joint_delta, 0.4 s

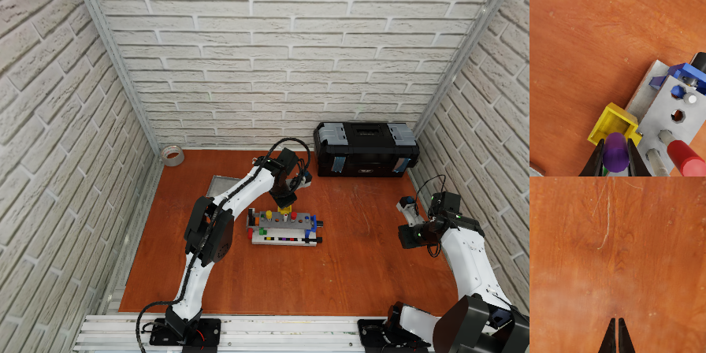R joints -21 68 53 -56 -11 -28, 248 -363 133, 36 7 -93, 17 -99 -1, 3. L joints -35 124 111 -59 9 25, 392 -3 115, 17 -30 -94, -88 -47 -1, 20. Camera -118 80 895, 62 0 -78, 0 -100 1

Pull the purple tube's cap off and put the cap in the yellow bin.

R500500500500500500501 L503504484511501508480
